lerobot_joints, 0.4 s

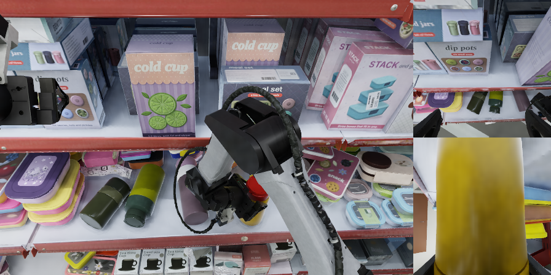R joints 34 143 70 -31 58 -73, 346 -165 114, 38 -77 -51, 90 43 2, 80. L joints 18 51 64 -49 16 11, 269 271 514, 83 -1 -55, -2 -100 0, 93. Camera -86 3 757, 73 -3 -68, -3 -100 1
{"right_j1.pos": 34.2, "right_j2.pos": 143.0, "right_j3.pos": 70.2, "right_j4.pos": -31.0, "right_j5.pos": 58.1, "right_j6.pos": -72.9, "right_grip.pos": 85, "left_j1.pos": 18.0, "left_j2.pos": 50.6, "left_j3.pos": 64.2, "left_j4.pos": -48.9, "left_j5.pos": 15.6, "left_j6.pos": 10.8, "left_grip.pos": 100}

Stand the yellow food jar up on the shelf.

{"right_j1.pos": 34.1, "right_j2.pos": 142.5, "right_j3.pos": 69.9, "right_j4.pos": -32.7, "right_j5.pos": 58.6, "right_j6.pos": -72.9, "right_grip.pos": 64, "left_j1.pos": 18.0, "left_j2.pos": 50.6, "left_j3.pos": 64.2, "left_j4.pos": -48.9, "left_j5.pos": 15.6, "left_j6.pos": 10.8, "left_grip.pos": 100}
